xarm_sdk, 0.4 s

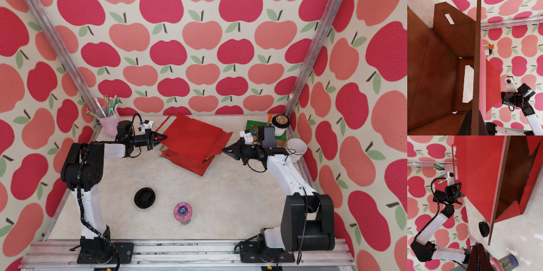R 333 -160 206, 37 83 -42, -17 -38 -91, 0. L 468 118 134, 27 -95 -15, -8 -18 98, 3. Camera -139 -82 861, 65 1 -76, -1 -100 -2
right.set_servo_cartesian([333.5, -159.8, 205.5, -114.8, -0.4, -24.1])
right.set_gripper_position(0)
left.set_servo_cartesian([468.2, 117.6, 133.8, 98.9, -7.4, 14.7])
left.set_gripper_position(28)

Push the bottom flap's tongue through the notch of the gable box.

right.set_servo_cartesian([353.0, -154.6, 168.9, -113.7, 0.1, -28.1])
left.set_servo_cartesian([467.5, 112.0, 108.1, 100.7, -2.6, 14.6])
left.set_gripper_position(0)
